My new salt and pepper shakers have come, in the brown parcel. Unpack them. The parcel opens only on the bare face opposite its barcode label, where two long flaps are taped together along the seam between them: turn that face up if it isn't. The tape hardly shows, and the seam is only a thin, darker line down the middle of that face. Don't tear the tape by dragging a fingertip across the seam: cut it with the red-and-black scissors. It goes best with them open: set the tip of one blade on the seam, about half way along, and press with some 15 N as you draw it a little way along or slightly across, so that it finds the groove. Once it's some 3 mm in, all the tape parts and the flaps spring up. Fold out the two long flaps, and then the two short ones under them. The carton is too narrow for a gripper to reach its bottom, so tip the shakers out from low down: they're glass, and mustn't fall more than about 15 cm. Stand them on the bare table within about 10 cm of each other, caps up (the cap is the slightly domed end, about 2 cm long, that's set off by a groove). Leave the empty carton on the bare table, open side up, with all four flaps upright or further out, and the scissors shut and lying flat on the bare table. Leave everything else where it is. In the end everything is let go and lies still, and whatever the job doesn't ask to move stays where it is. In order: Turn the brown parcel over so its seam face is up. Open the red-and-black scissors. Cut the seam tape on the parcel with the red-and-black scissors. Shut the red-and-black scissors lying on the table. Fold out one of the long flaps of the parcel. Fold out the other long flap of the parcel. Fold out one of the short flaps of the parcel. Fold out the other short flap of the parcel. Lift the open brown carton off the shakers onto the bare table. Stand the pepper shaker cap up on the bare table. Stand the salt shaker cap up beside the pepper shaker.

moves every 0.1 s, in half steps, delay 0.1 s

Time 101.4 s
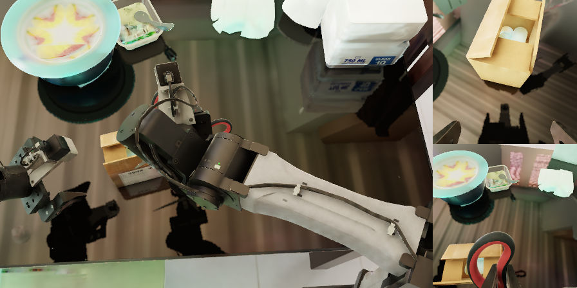C568 R488658329480564575597502524009 L438691311561570536552499414092

R588534491468490495491
R588536489469490493491
R589538488471488494491
R587538487471488494491
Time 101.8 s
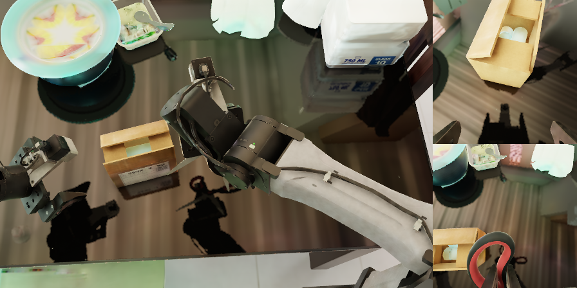C568 R501665331483576563597501526009 L438691311561570536552499414092

R585538486471488494491
R561522484478490496491
R561524484478488496491
R566526485478488496491
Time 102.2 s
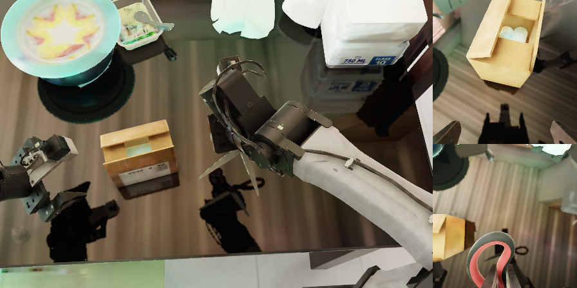C568 R512672332485584553596500528009 L438691311561570536552499414092

R579534487474490495491
R566524485480492497491
R561524482480492497491
R565530483476490495491
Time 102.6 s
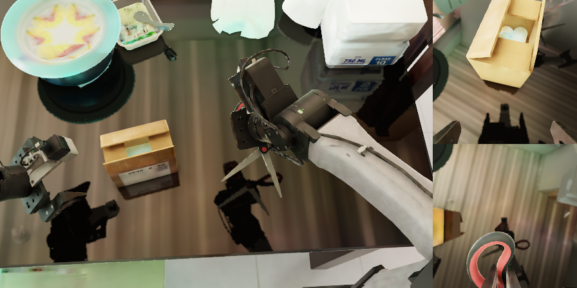C568 R522678334487589543596499530009 L438691311561570536552499414092

R575538486473492494491
R566532487477494493491
R561542482475494493491
R563556482471494492491
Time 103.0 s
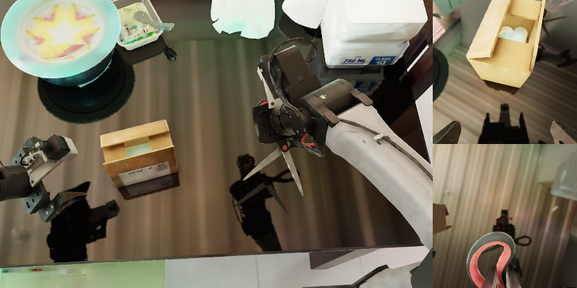C568 R532681336489592537595499530009 L438691311561570536552499414092

R573568483465494490491
R561556482471496492491
R558552479471496492491
R559550481469496493491
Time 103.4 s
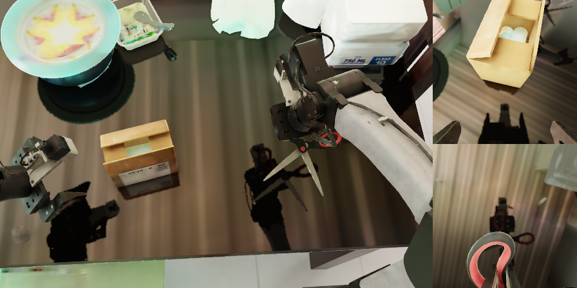C568 R542688339494596527595497530009 L438691311561570536552499414092

R569560484465496492491
R555544482473498494491
R549534489474498495491
R549530495476498497491
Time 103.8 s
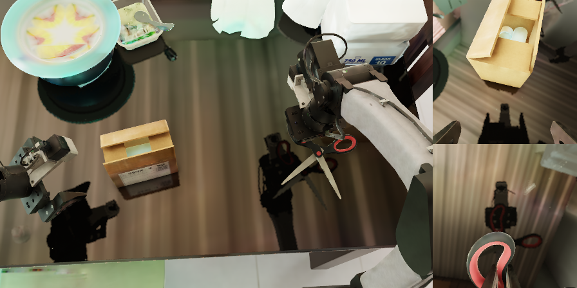C568 R552697339499599515595497530009 L438691311561570536552499414092

R556540499474500497491
R549534489476500497491
R538530484478500498491
R525524486482500499491
